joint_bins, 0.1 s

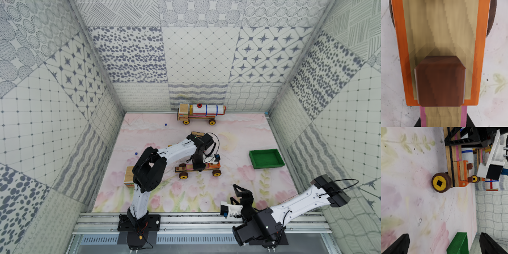R joints 110 54 24 -62 63 17, 104 -155 115, 83 31 -46, 50 -9 86, 76. L joints -46 116 90 -59 6 37, 262 -1 63, -5 -16 -99, -99 -8 6, 31. Camera -112 59 894, 63 -1 -78, -1 -100 0

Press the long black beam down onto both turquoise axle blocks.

128 128 128 128 128 128 222 128 128 128 129 128 128 0
